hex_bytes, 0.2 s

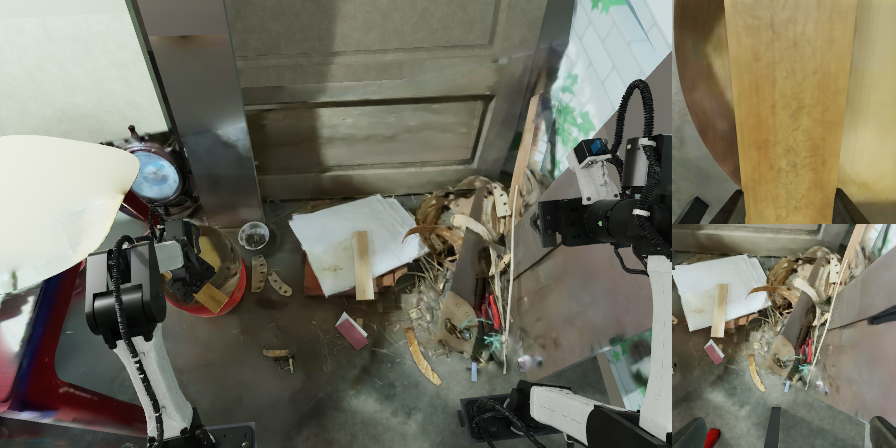R 355 614 299, -5 88 46, 99 0 11, 94. L -376 1049 325, -13 99 3, 58 5 82, 49. Camera 1307, -2 90 43, 100 2 0

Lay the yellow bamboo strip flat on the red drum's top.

8008008008008008000007CF7F58A08127E9803EB9
